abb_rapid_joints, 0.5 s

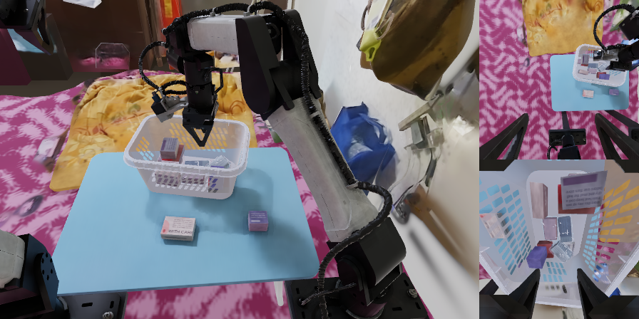R joints 30 145 130 -80 -1 -50, 405 6 134, -8 -3 -100, 98 -17 -7, 55. L joints 11 78 97 -85 6 12, 273 266 404, 43 -3 -90, -3 -100 1, 94. Camera -166 -11 576, 73 -10 -67, -9 -99 5
T_ROB_R: MoveAbsJ [30.1,144.8,130.5,-80.2,-0.6,-50.2], vmax, fine, tool0;
T_ROB_R: g_MoveTo 55.2;
T_ROB_L: MoveAbsJ [11.5,77.7,97.3,-84.9,6.4,11.8], vmax, fine, tool0;
T_ROB_L: g_MoveTo 93.8;

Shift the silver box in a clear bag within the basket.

T_ROB_R: MoveAbsJ [26.5,140.5,124.6,-80.6,4.4,-101.8], vmax, fine, tool0;
T_ROB_R: g_MoveTo 50.9;
T_ROB_L: g_MoveTo 93.5;
